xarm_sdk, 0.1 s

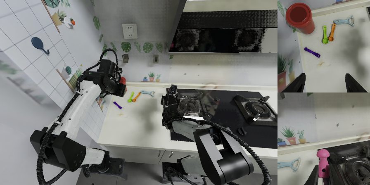R 394 -164 170, 96 -24 -18, -24 -97 -1, 18. L 339 155 241, 52 -12 -85, -22 -98 0, 67. Camera -84 -16 718, 65 9 -75, 8 -100 -4
right.set_servo_cartesian([394.1, -163.9, 170.2, -177.9, -79.7, -16.0])
right.set_gripper_position(164)
left.set_servo_cartesian([338.6, 155.4, 241.3, -179.9, -32.2, -12.9])
left.set_gripper_position(606)

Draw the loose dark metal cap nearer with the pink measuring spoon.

right.set_servo_cartesian([379.9, -130.1, 160.8, -155.7, -81.7, -38.3])
right.set_gripper_position(0)
left.set_servo_cartesian([338.5, 155.4, 241.2, -180.0, -32.2, -12.9])
left.set_gripper_position(608)
